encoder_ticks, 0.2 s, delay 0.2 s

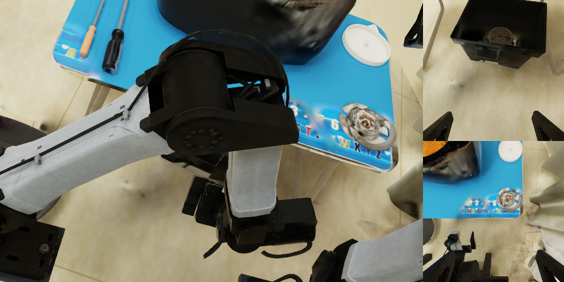R joints -12 77 97 -84 -5 -11, 276 -274 580, 45 0 -89, -1 -100 0, 95. L joints -74 132 61 -5 -44 -69, 217 -108 199, 72 1 -69, 1 -100 -1, 94. Camera -297 109 988, 61 -18 -77, 12 -94 31
1913,2927,3151,1095,1989,1926,95,1201,3545,2743,1993,1547,1262,94

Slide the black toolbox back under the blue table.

1913,2927,3151,1095,1989,1926,95,1198,3535,2735,1982,1561,1258,94
